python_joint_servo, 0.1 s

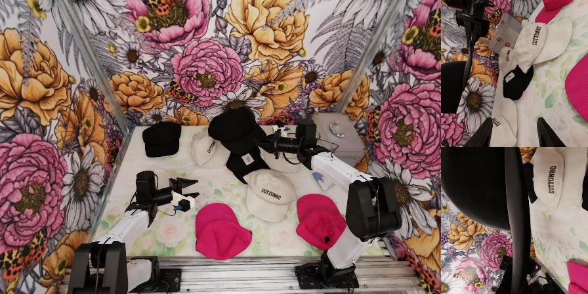R joints 10 97 69 5 -56 77, 423 -87 243, 36 90 -22, -19 -16 -97, 5. L joints 1 68 26 12 63 87, 273 155 156, 39 -89 -24, -56 -3 -83, 49. Camera -133 58 866, 65 0 -76, -2 -100 -1
right.servo_j([0.175, 1.701, 1.205, 0.096, -0.975, 1.348])
right.gripper.move(0.005)
left.servo_j([0.010, 1.194, 0.445, 0.208, 1.102, 1.515])
left.gripper.move(0.049)

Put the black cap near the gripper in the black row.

right.servo_j([0.207, 1.703, 1.159, 0.150, -1.040, 1.348])
right.gripper.move(0.000)
left.servo_j([-0.007, 1.218, 0.383, 0.619, 1.195, 1.515])
left.gripper.move(0.050)
